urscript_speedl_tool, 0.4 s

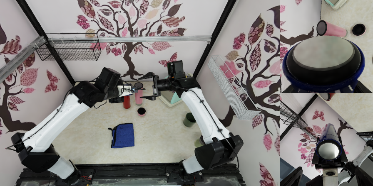R 9 431 395, -93 34 16, 10 64 -76, 90. L -103 472 411, 25 69 68, 11 68 -73, 66. Camera 798, 0 77 64, 100 0 0

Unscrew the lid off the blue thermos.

speedl(in_tool([0.000, 0.000, 0.000, 0.00, 0.00, 0.00]), a=5) # right
rq_move(1) # right
speedl(in_tool([0.000, 0.000, 0.000, 0.00, 0.00, 0.00]), a=5) # left
rq_move(184) # left
